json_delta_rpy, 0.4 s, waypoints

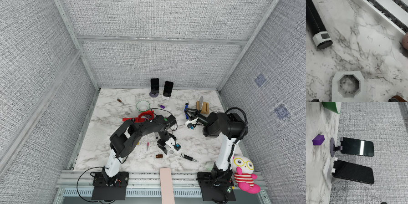R 422 -185 113, 58 81 2, -2 -1 100, 26. L 161 -46 60, -44 -37 -82, -66 75 1, 67. Camera -100 82 882, 62 -2 -79, 0 -100 2

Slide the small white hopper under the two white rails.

{"left": {"position": {"x": -7.6, "y": -15.5, "z": -37.6}, "rotation": {"roll": -0.9, "pitch": -0.4, "yaw": 1.1}}}
